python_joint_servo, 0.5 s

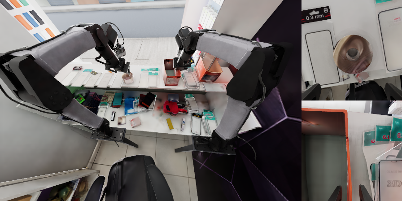R joints 27 114 107 -59 10 18, 431 -114 418, 42 4 -91, 12 -99 1, 26. L joints -10 90 89 -69 1 0, 345 253 456, 33 -6 -94, -16 -99 1, 92. Camera -82 5 803, 53 10 -84, 11 -99 -5
right.servo_j([0.476, 1.982, 1.865, -1.038, 0.166, 0.319])
right.gripper.move(0.026)
left.servo_j([-0.169, 1.565, 1.547, -1.199, 0.019, -0.004])
left.gripper.move(0.092)

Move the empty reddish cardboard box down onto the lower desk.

right.gripper.move(0.000)
